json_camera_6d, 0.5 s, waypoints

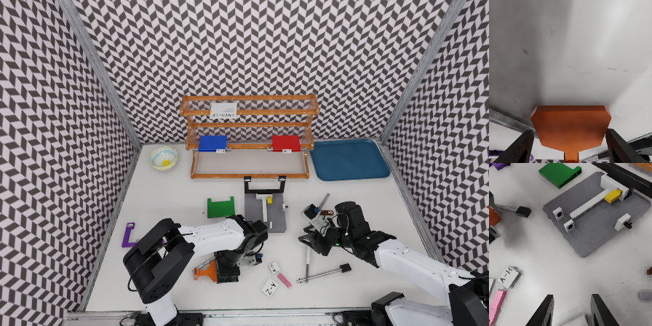R 197 236 836, -65 16 74, 58 -53 62, 38. L -79 343 824, -33 64 69, 18 76 -62, 73. Camera 875, -2 -63 -77
{"right": {"position": [0.197, 0.236, 0.836], "rotation": [-0.492, -0.833, -0.253, 0.580, -0.531, 0.618], "gripper": 0.038}, "left": {"position": [-0.079, 0.343, 0.824], "rotation": [0.926, 0.082, 0.370, 0.182, 0.760, -0.623], "gripper": 0.073}}

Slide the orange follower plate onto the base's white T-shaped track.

{"right": {"position": [0.197, 0.236, 0.836], "rotation": [-0.496, -0.829, -0.258, 0.573, -0.536, 0.620], "gripper": 0.038}, "left": {"position": [-0.081, 0.348, 0.828], "rotation": [0.925, 0.082, 0.371, 0.183, 0.759, -0.625], "gripper": 0.072}}
